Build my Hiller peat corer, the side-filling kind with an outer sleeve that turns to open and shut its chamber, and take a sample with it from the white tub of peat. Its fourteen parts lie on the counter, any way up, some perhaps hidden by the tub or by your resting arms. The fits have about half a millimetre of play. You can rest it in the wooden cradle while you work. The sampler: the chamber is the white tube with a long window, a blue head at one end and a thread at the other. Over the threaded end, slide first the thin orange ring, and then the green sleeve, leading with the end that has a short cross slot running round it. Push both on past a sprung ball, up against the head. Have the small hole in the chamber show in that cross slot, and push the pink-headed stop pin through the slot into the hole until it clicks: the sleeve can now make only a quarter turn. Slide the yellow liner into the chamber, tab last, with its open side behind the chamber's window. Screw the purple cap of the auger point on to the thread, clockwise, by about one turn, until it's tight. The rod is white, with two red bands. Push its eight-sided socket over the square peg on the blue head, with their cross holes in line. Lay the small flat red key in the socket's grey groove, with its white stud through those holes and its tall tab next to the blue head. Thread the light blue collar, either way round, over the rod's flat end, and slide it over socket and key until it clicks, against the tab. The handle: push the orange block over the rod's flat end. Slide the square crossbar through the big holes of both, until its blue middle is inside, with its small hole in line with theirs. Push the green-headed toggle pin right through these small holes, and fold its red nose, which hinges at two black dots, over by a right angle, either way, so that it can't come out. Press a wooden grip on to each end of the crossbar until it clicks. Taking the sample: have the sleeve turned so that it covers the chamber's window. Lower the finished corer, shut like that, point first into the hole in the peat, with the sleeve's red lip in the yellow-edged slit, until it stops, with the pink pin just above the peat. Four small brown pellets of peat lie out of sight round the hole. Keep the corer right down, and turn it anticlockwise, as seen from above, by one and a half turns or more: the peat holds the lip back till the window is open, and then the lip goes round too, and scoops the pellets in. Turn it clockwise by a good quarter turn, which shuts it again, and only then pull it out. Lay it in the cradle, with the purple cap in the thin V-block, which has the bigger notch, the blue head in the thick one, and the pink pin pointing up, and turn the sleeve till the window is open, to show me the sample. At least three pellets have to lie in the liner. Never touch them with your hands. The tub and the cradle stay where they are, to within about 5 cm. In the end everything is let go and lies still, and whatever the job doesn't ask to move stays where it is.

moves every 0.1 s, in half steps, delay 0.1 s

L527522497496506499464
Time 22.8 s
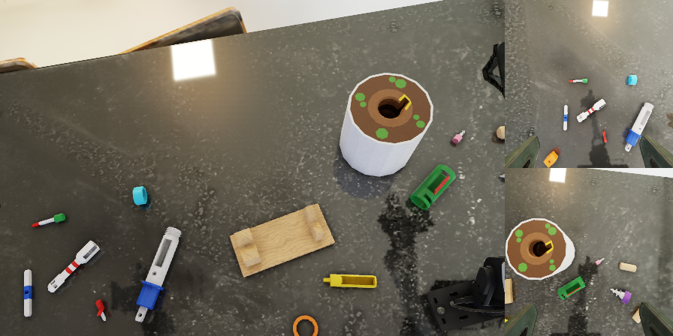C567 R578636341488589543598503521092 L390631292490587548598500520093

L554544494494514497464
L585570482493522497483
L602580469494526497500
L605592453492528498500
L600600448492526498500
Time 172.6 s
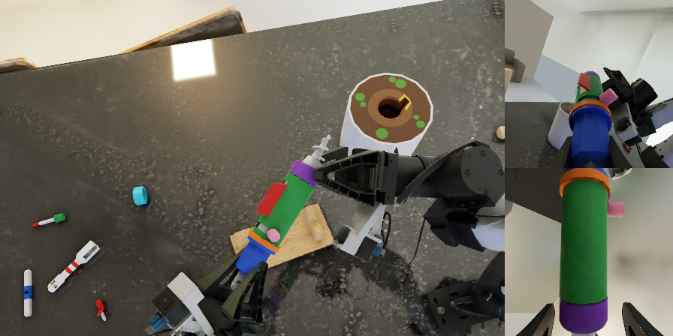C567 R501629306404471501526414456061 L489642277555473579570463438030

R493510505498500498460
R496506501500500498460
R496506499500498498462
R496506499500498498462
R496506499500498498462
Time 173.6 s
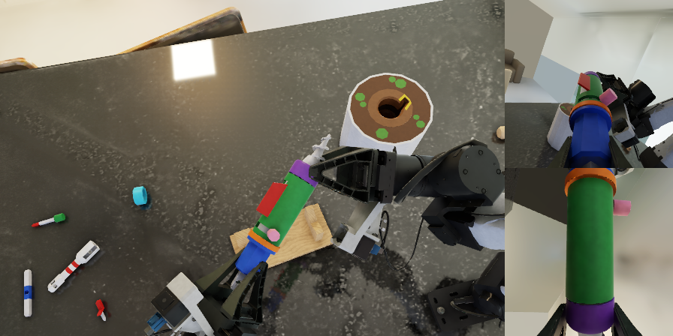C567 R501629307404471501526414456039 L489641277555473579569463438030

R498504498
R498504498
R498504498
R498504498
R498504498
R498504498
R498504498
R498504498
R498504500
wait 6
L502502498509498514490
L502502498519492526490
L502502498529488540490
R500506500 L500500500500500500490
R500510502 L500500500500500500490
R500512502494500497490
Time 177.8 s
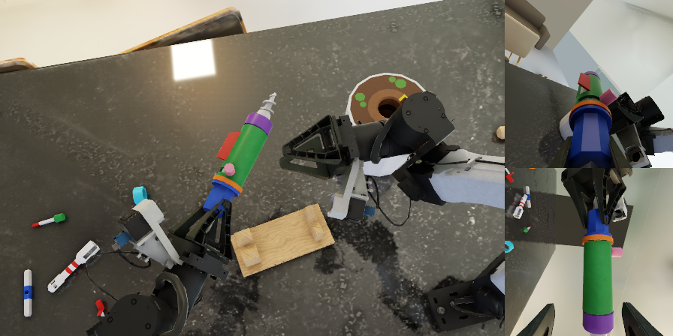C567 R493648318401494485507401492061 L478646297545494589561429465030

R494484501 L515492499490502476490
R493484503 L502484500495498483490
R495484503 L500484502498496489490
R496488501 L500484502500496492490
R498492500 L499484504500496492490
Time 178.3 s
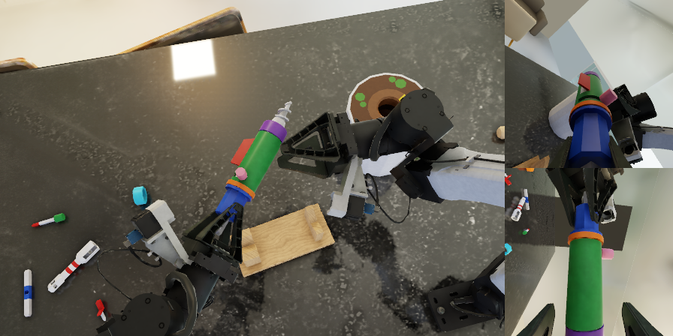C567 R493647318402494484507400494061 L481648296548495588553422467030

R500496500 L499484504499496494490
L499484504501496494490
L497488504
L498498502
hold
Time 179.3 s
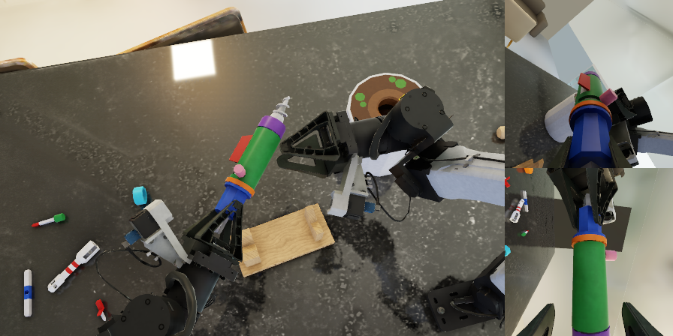C567 R492646318402493483508400494061 L481646297546494589551420468030

R488498498
R477496493502500500500
R467496490
R465500491504502503500
R476502497
R479502502
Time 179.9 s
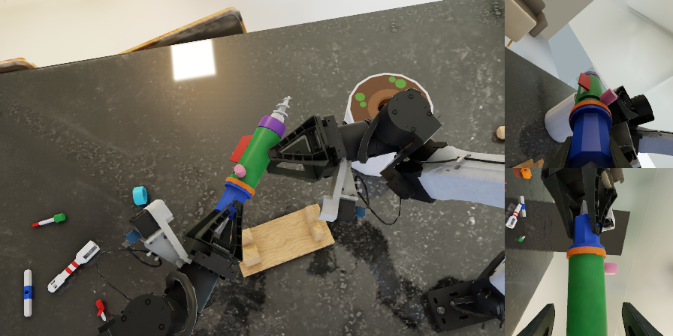C567 R488645315402493480508401494061 L481646297546494589551420468030

R481496504502506500500
R479496502
R485500503
R485502505
R483502505
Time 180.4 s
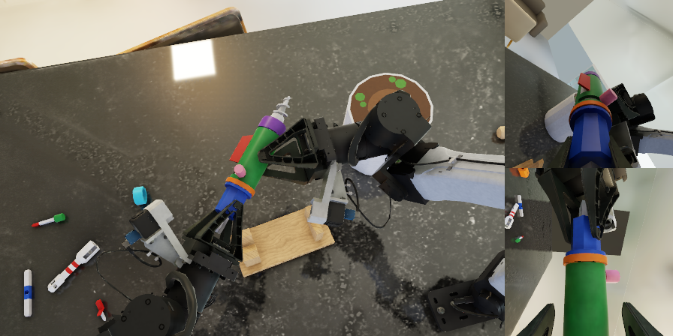C567 R484645314402493480509401494061 L481646297546494589551420468030

R479500502
R481502502
R489502504
R493504505
R497504506
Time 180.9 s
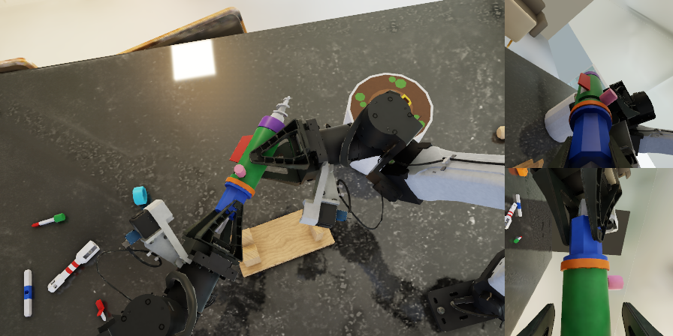C567 R482644314402493480509401494061 L481646297546494589551420468030

R497504506
R497504504
R497504506
R497502504
hold
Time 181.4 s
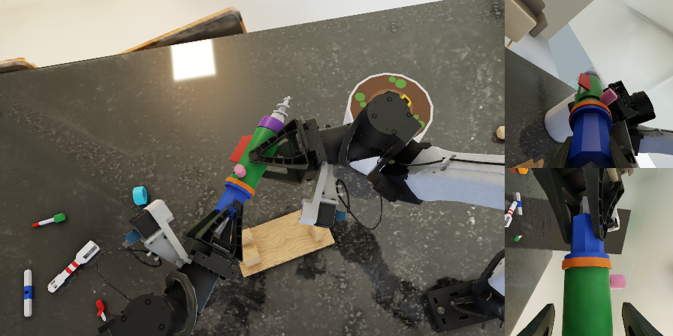C567 R481645314402493482508401493061 L481646297546494589551420468030

hold
hold
hold
R500500498500498500460
R500500498500498500460
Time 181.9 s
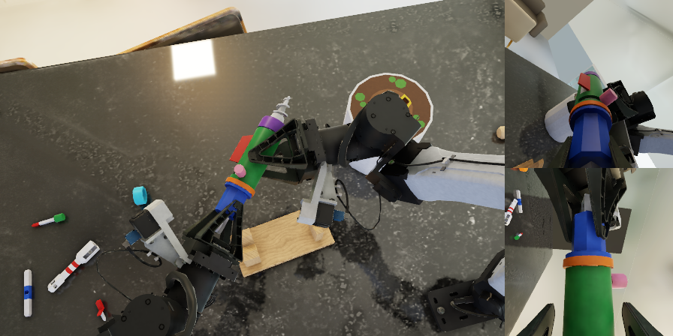C567 R481645315402493482508401493051 L481646297546494589551420468030

R500500500500498500460
R500500498500498502462
R500500498500498502462
R500500498500500500462
hold
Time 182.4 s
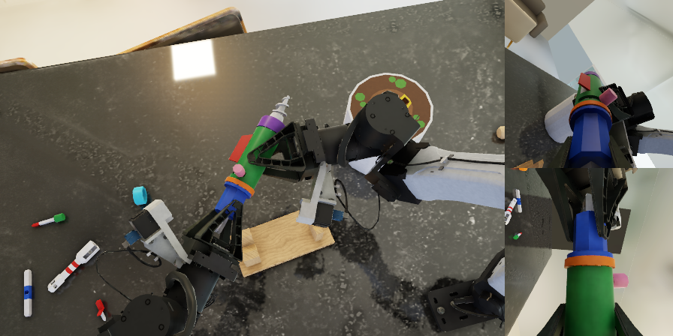C567 R481645315402493482509401492039 L481646297546493589551420468030

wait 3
L500500502504500511490
L500500502510500520490
L500498502517500530490
R502498498 L500500500518500534490
R502498498 L500500500518500532490
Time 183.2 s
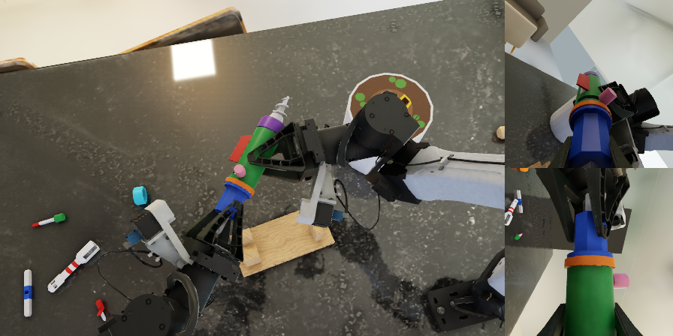C567 R481645315402493482508401493040 L481647297545494589558426465030

L500500500515500527490
L500500500513500525490
L500500498512502523490
L500500500509502516490
L500500498508502512490
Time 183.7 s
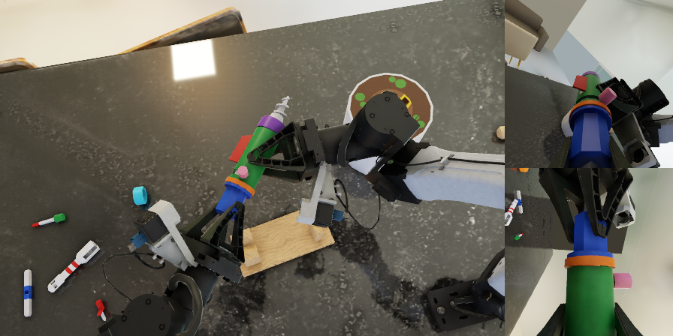C567 R481645315402493482508401493040 L481647297546494589568437461030

L500500498506502509490
L500502498505502507490
L500502500505502507490
L500502500503502507490
L500502500503502507490
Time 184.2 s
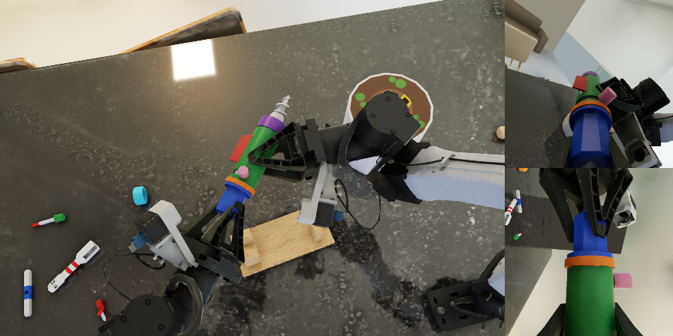C567 R481645315402493482509401492040 L481646297546493589569439460030

L500504500503502505490
hold
R500504500 L500506500
R500508500 L500508498
R500508500 L500508498
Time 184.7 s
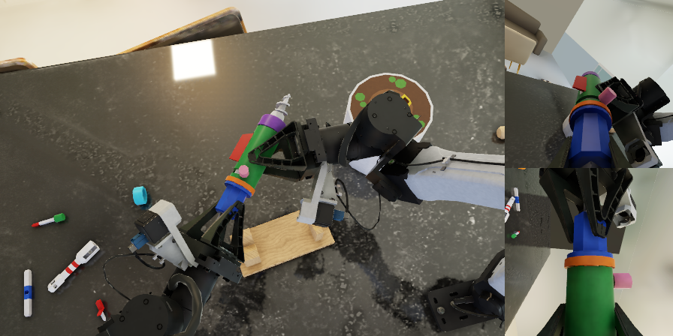C567 R481644315402492482510401491040 L481646297546492588569441459030

R498508498 L500508498
R500508498 L500508498498502502523
R500506500 L500508498498500502523
R500506500 L500508498498500502519
R500486500503500505490 L495512503494498499500
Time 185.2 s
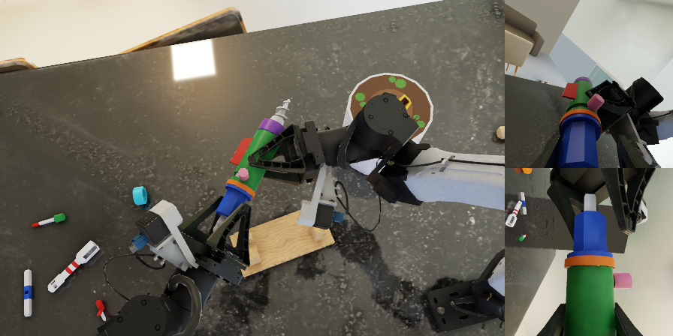C567 R481647314402495482506400495039 L482645297548491587569443456052

R500484500505500505490 L495512503492498498500
R500484500505500505490 L496512501492498498500
R500486502503500505490 L482494497495496495500
R500488502 L469474490499496494500
R500492502 L439452490501488494500
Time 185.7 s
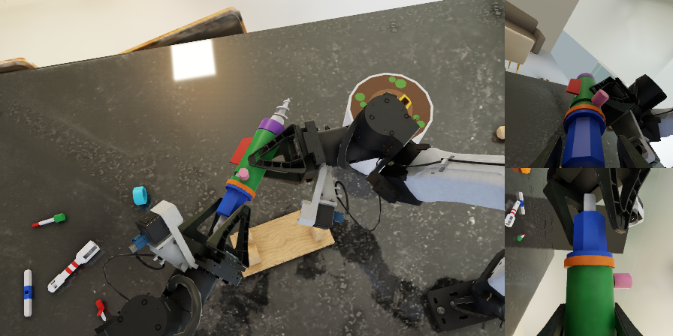C567 R481646314402494482508400494039 L481645296548493587570443457052

R500494502 L418442494501480496500
R500494502 L401464528502470521500
R500494502 L393484559501462545500
R491478517498510502490 L399520578496468573500
R482462531492522498490 L409542578491480590500
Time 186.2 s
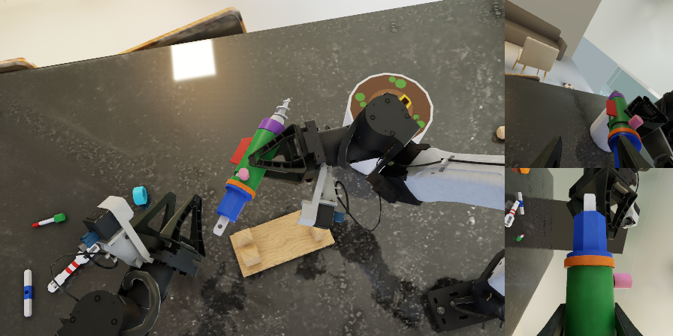C567 R481646314402494482508400494039 L462643300533503594584453472052

R467460555488528498490 L411564568479494596500
R464454568489532502490 L413578560471504598500
R466460571493530505490 L406586545462514590500
R467488567492526500490 L402586534457522583500
R477506546492518498490 L398586513452532568500
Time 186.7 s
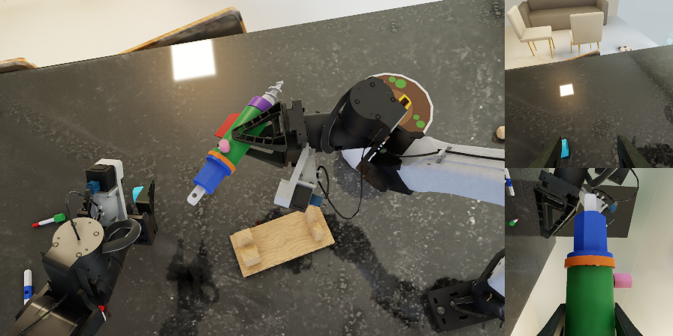C567 R475642324400495496505400500039 L436663312510542590599506486052

R486502528494512499490 L396586498448538557500
R493490513498506502490 L401582475447546541500
R496484509 L404576459448550527500
R497486507 L412562440454556507500
R497486507 L420550429461558490500
